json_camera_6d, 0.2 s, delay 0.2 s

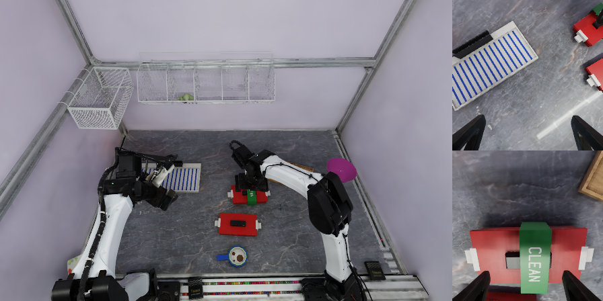R 97 157 943, -3 48 88, 100 -1 4, 76. L -216 140 798, 30 16 94, 83 44 -34, 94. Camera 894, 1 -64 -77
{"right": {"position": [0.097, 0.157, 0.943], "rotation": [-0.025, -0.879, 0.476, 0.999, -0.010, 0.035], "gripper": 0.076}, "left": {"position": [-0.216, 0.140, 0.798], "rotation": [0.466, -0.885, -0.003, 0.832, 0.439, -0.340], "gripper": 0.094}}

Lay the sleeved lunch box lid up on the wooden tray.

{"right": {"position": [0.099, 0.171, 0.959], "rotation": [-0.037, -0.871, 0.489, 0.999, -0.016, 0.046], "gripper": 0.078}, "left": {"position": [-0.216, 0.140, 0.798], "rotation": [0.466, -0.885, -0.002, 0.832, 0.439, -0.340], "gripper": 0.095}}
